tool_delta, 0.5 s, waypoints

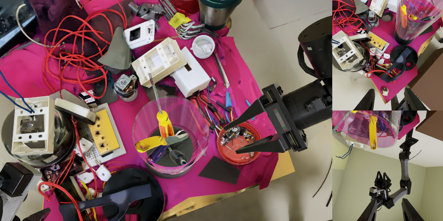R 115 491 117, -80 53 -28, 44 21 -87, 38. L -215 528 12, 31 83 47, 84 -1 -54, 45. Camera 863, 0 95 31, 100 0 0

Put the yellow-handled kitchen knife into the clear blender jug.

done
